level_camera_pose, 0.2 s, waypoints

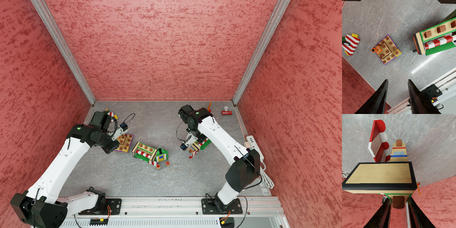R 164 702 423, 30 92 27, -66 0 75, 31. L -279 691 366, 8 94 33, 71 18 -68, 41. Camera 893, 1 77 63, 100 -1 0
R541676356530592527434500575031 L430673341508594533571518432041

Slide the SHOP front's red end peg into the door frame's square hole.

R532674361528591531425501566018 L431675342509594532571517432040
